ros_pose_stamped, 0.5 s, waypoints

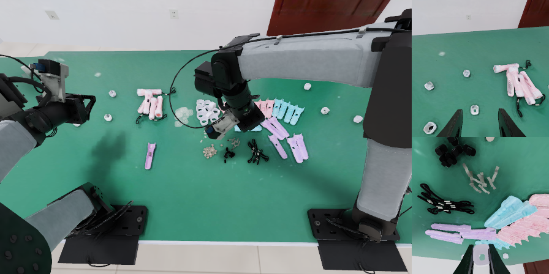R 256 -72 77, 13 -36 -92, 91 41 -3, 19. L 292 398 146, 88 -11 -45, -12 -99 0, 43. Camera -68 43 522, 53 3 -85, 2 -100 -2
right_pose: {position: {x: 0.2560, y: -0.0718, z: 0.0766}, orientation: {x: 0.528, y: 0.826, z: -0.117, w: 0.157}}
right_gripper: {position: 0.0187}
left_pose: {position: {x: 0.2924, y: 0.3977, z: 0.1462}, orientation: {x: 0.851, y: -0.051, z: 0.522, w: 0.032}}
left_gripper: {position: 0.0425}

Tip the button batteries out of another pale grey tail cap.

right_pose: {position: {x: 0.2739, y: -0.1165, z: 0.0879}, orientation: {x: 0.698, y: 0.713, z: -0.053, w: 0.045}}
right_gripper: {position: 0.0159}
left_pose: {position: {x: 0.2921, y: 0.3973, z: 0.1460}, orientation: {x: 0.850, y: -0.050, z: 0.523, w: 0.035}}
